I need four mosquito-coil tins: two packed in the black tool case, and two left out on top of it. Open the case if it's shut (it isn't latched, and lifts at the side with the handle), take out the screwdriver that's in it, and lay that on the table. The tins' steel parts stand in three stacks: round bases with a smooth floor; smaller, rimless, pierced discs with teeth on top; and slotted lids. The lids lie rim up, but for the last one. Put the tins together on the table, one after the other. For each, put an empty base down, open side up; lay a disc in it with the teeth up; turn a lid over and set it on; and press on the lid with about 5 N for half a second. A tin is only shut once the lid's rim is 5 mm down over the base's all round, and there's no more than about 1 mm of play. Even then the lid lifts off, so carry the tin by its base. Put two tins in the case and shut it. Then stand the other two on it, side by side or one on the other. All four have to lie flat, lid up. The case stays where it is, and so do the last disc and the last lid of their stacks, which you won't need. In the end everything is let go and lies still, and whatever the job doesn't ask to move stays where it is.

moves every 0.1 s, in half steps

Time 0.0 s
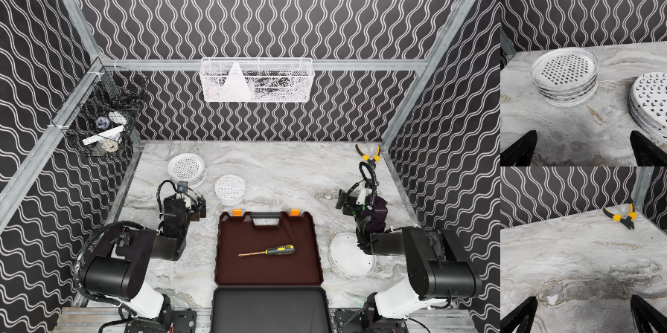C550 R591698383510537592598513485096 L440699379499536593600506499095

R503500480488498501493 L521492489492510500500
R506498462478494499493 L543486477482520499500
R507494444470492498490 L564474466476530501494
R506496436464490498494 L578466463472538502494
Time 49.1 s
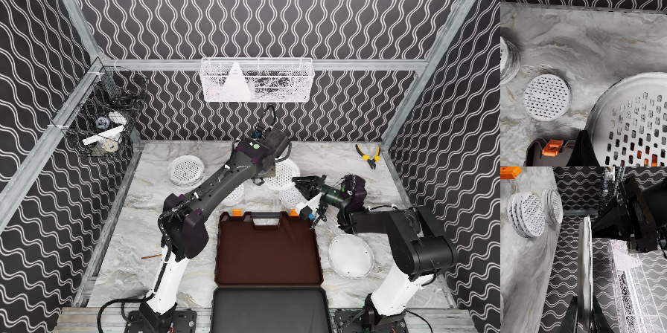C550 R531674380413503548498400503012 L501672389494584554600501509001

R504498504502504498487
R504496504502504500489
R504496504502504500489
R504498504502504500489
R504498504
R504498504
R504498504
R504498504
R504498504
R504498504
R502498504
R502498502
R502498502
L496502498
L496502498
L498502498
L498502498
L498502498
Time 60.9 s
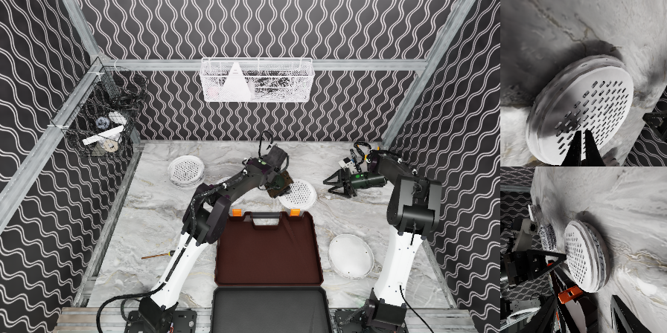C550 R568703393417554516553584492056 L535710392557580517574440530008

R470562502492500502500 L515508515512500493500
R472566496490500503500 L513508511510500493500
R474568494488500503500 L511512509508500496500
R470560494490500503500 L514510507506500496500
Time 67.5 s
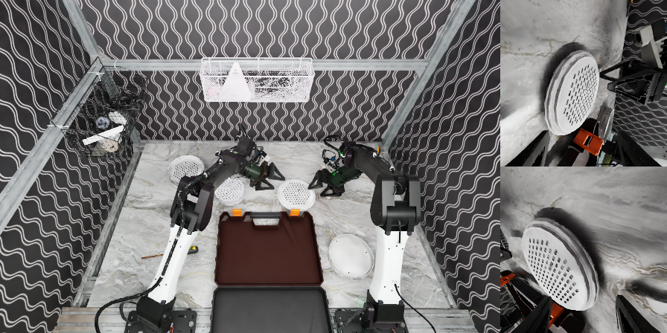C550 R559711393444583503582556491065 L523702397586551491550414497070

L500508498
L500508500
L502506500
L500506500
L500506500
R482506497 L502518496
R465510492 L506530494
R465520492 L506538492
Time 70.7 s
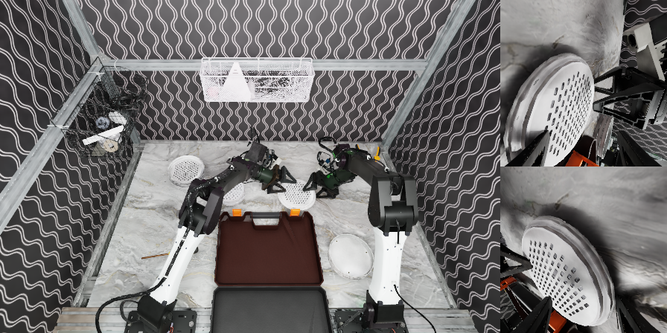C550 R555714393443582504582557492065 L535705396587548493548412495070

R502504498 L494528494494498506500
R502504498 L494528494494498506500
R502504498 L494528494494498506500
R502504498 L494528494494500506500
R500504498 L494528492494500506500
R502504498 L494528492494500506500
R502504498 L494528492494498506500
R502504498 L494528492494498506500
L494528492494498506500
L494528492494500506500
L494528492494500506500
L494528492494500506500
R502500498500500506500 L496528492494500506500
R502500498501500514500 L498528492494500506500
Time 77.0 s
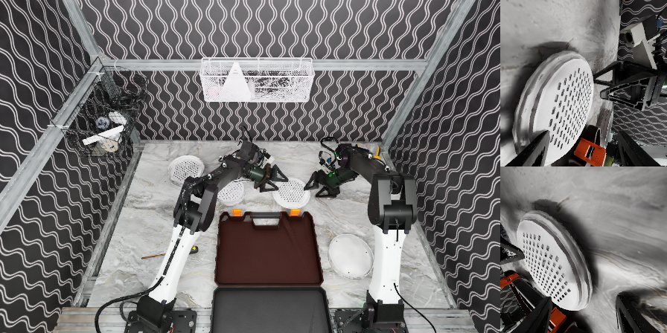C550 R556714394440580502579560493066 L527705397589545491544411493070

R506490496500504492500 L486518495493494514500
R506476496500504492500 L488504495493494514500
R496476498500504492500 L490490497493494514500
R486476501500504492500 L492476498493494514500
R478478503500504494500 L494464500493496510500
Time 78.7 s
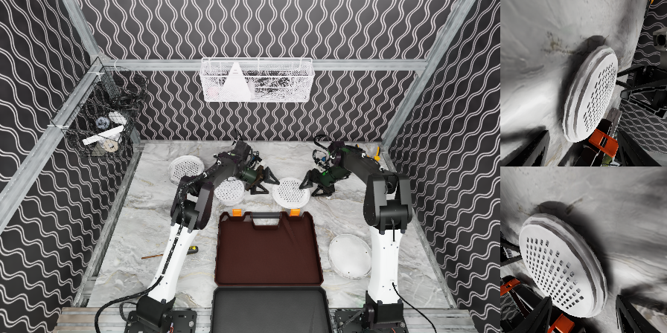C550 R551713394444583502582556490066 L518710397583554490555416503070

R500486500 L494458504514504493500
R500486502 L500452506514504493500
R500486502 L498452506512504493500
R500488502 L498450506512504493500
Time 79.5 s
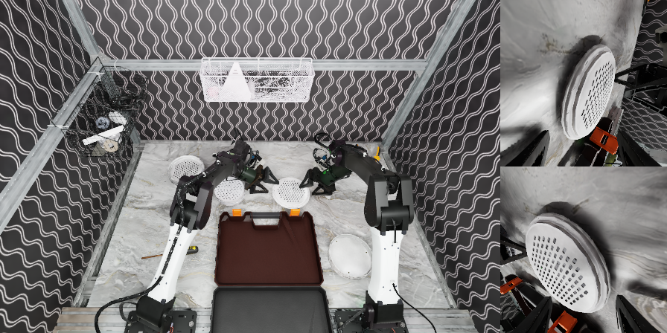C550 R551711394444583503582556491066 L518709397584554490554416499070

L500468504506500496500
L500482502
hold
L500508498
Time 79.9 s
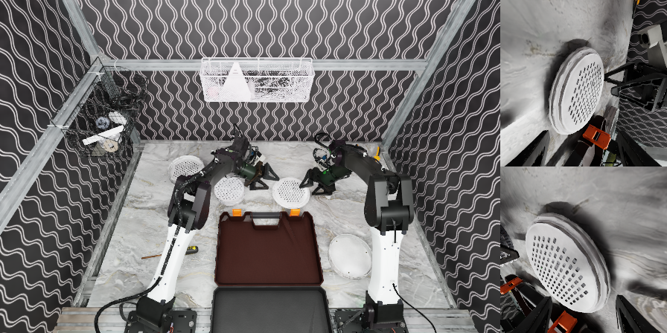C550 R551711394444583503582556491066 L518704398584553492553415496070

L500508498
L500508498
L500510498
L500510498
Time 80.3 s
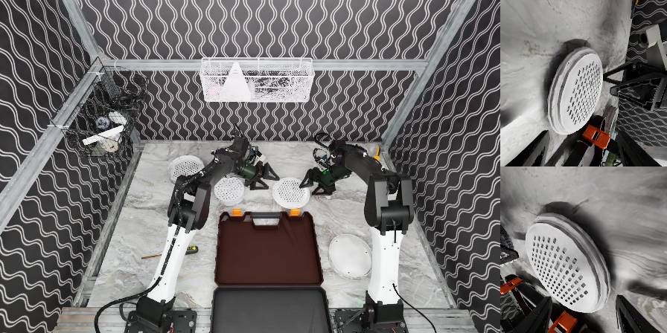C550 R551711394444583503582556491066 L518703398585552492552415496070

L500510498
L500510498
L500510498
L500508498
L500508498
L500508498
L500508498
L500508498
L500506498
L500506500
L500504500
L500504500
R494508500 L504522500
R488514501 L506540502498500504500
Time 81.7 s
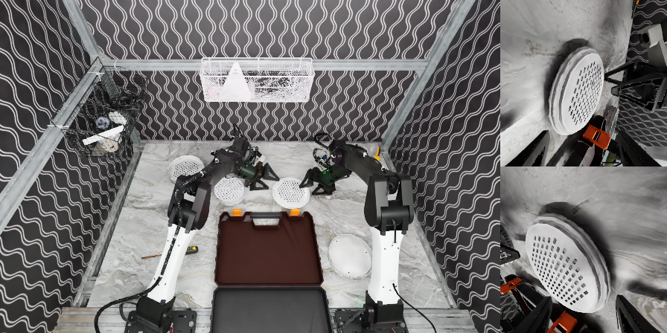C550 R551711395444583503582556491066 L518704398585552492552415496070

R488520501 L508548502
R486526499 L510552499
R488526495 L510540499
R489526491 L506526502
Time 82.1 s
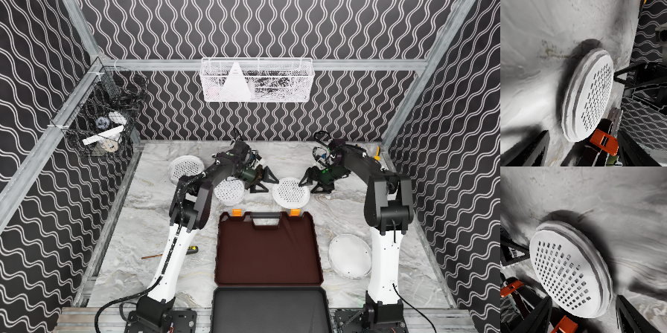C550 R550711396443582506582557493066 L518709398585553492553415498070

R491528486492500500500 L504518504
R491528485492500500500 L504518502
R491528485492500500500 L504518502
R493524486492500500500 L504518500
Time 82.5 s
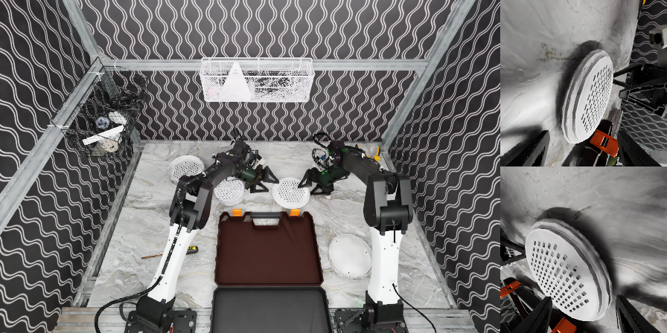C550 R550713395443582505582557492066 L518709398585553492552415497070

R494514492 L502516500
R498506496 L502512500
L502506500
L502504500
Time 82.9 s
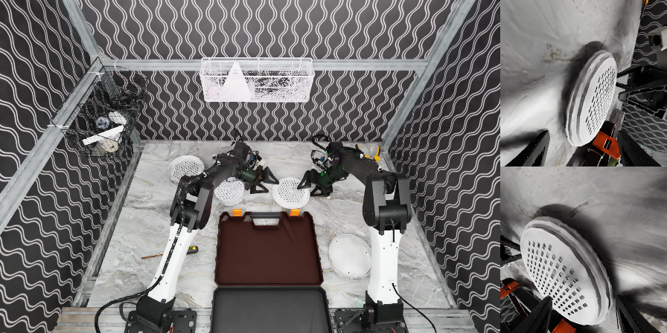C550 R550714395443582504582557491066 L518710398584553492553415497070

L502504500
L500504498
hold
L500504500
L500504500
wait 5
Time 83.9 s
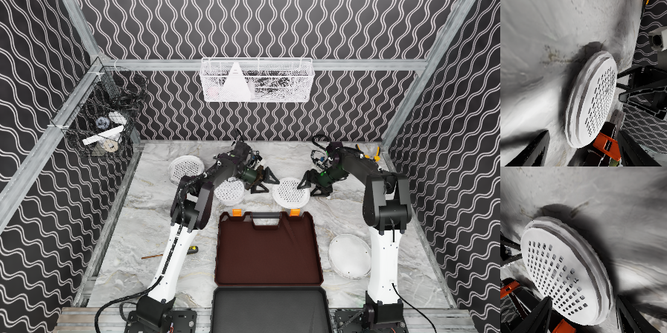C550 R549714395443582504582557491066 L519710399584554493554416497070

L498504498
L498504498
L498504498
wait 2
L508502498
L520502497500500498500
L530502496
L538500496500500496500
L540500496
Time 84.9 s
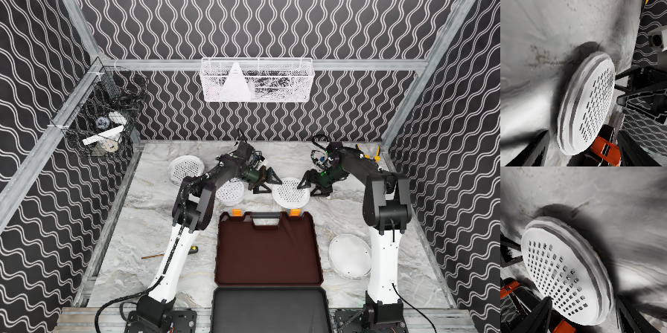C550 R549714395443582504582557491066 L522710398584553493553415497070

L540500496498500494500
L538500498
L536500498
L530500498
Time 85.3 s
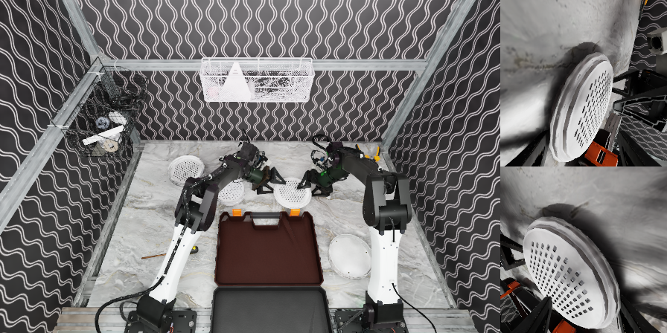C550 R549714395443582504582557491066 L525710398585552493552415499070

L530500496504502496500
L528500494504504496500
L528500494506504496500
L528500492506506496500
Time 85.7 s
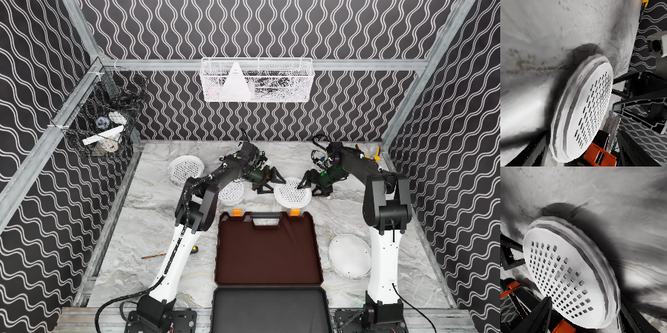C550 R550714395443582504582557491066 L525710399585552493553415501070

L528500492506506496500
L528500492506506496500
L528500492506506496500
R500500498500500506500 L530500492506506496500
R502498498501500514500 L534500492506506496500
R504496498501498520500 L536500492506506496500
R504496496501498524500 L535500490506506496500
R502496496501498524500 L537500488506506494500
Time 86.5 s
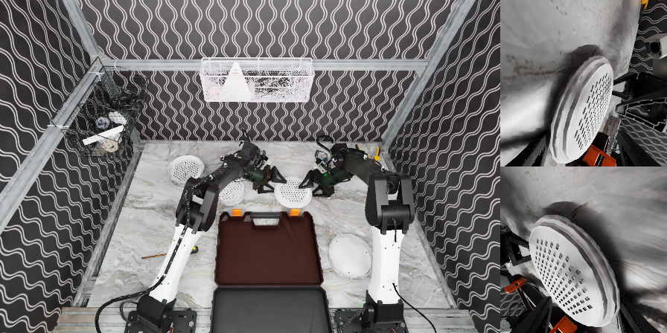C550 R551713395436577505576564491066 L526710399585553494553415501070

R502494498502498526500 L537500488504506494500
R502494498502496526500 L539500486504506494500
R500494498504496526500 L537500484504506496500
R498494498504496528500 L535500484502506496500
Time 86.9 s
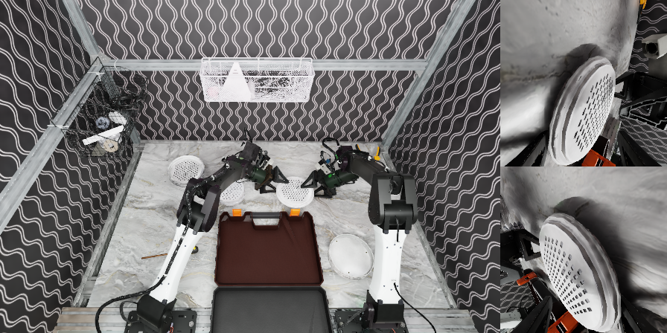C550 R552713395428569506569572491066 L528710399585552495552415499071

R498492498504496530500 L533500484502506496500
R498492498504498530500 L529500486500506496500
R500492500504498530500 L527500488500504496500
R498494500503498522500 L521500489
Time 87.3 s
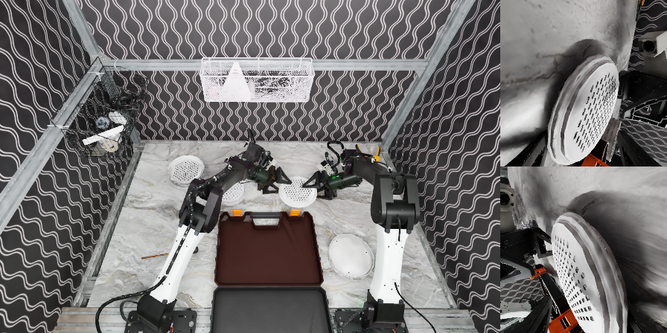C550 R552712394420559506559580492066 L531710399585552494552415498071

R498494500503496514500 L515500491
R496496500502496508500 L514502491
R498496500502498506500 L512500491
R498496502 L512502491
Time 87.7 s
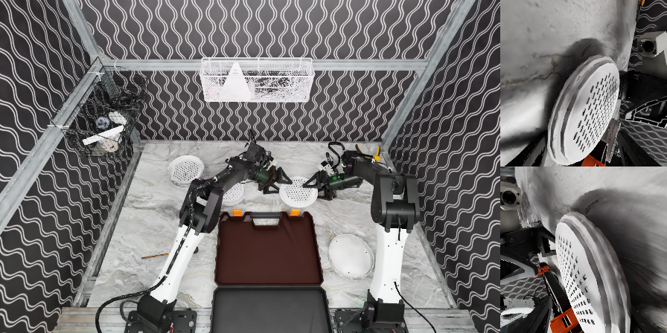C550 R552712394418557506556582493066 L531710398585552494552415498071

L512500491
L508500492
L508502492
L506502492
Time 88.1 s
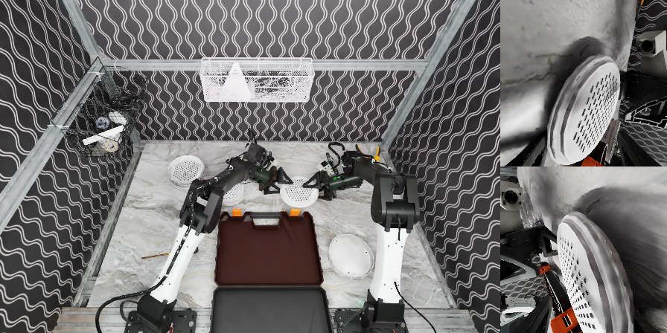C550 R552712394417556506555583493066 L532710398585552494552414498071

L506502494
L500502496
L496502498
L494502500
L494502500
L494502500
L494502500
L494502500
L496502500
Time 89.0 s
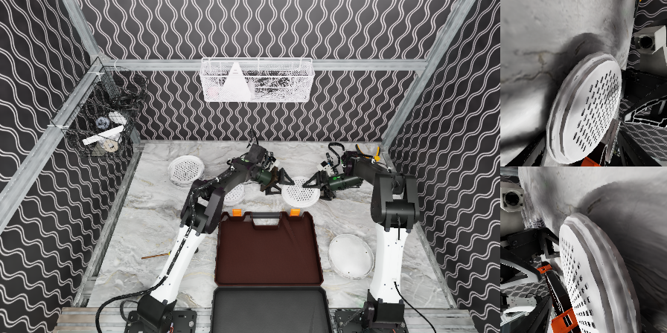C550 R551712394417555506554584493066 L533710397586551493551414496071

L496502498
L496502500
L496502500
L496502500
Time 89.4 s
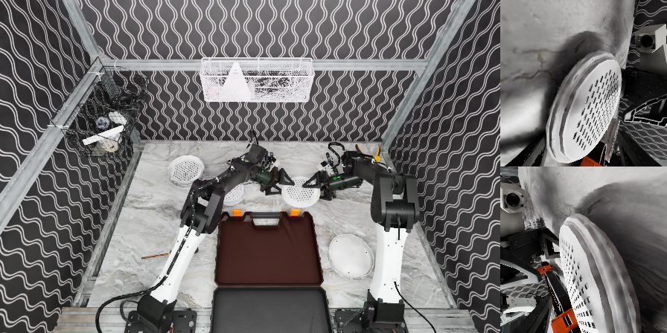C550 R551712394417555506555584493066 L533710397586550493550414497071

hold
R506488500501500516486 L482494501
R512476499502500532486 L464488504
R516466499503500546474 L442468503
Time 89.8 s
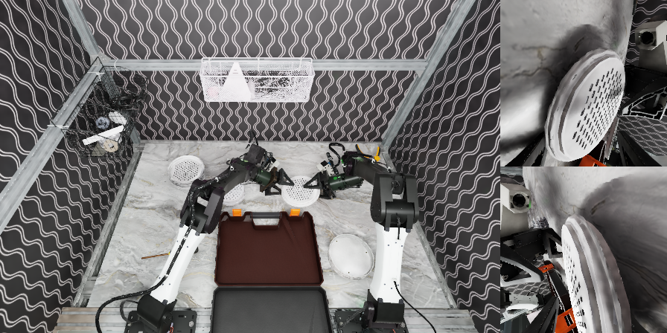C550 R552711395414550506550586494048 L532710396587548490548413497071

R520458497503500556482 L422448507500500506500
R514462495505500546490 L404426510503492512500
R506466494504500532500 L399404512509488514500
R498472492501500520500 L392372506514470525495
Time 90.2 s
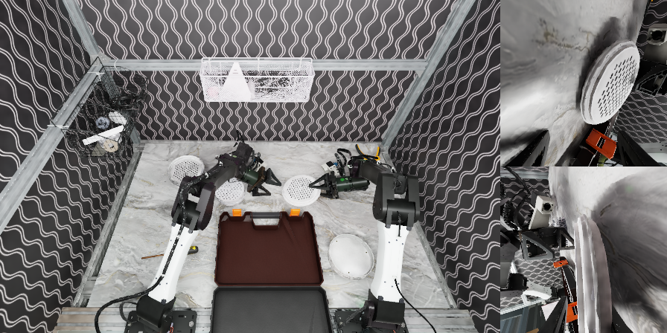C550 R555709395407536507536593495035 L520710395584552488553416506070

R496476496501500514500 L392340500520456533495
R498480496501500512475 L382342497521440543492
R498482498501502510475 L370356506523428551494
R500486498500502508487 L354402509513416555491
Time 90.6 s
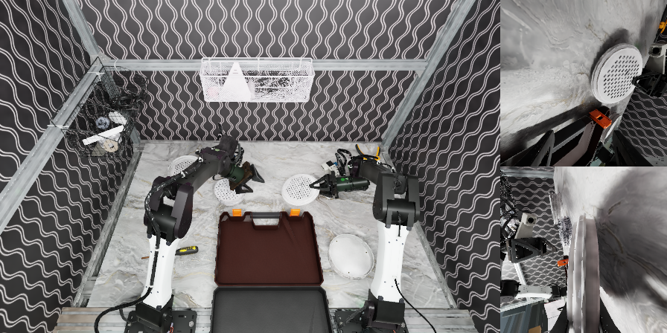C550 R554707395406533507533594496021 L503696390571570505568429521061

R500490500500502506489 L342444509501410558494
R500492498500502506490 L342494507491410555493
R500494498500500504490 L346522503489412551495
R500496498 L372528504492428541495
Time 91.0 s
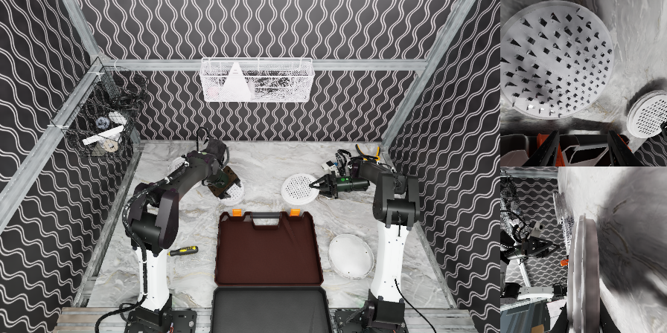C550 R554706395405530507530595495021 L481700386542589518571455555051

L398520510500442530500
L439482526513462517500
L468460534521476509500
L484446539524486505500
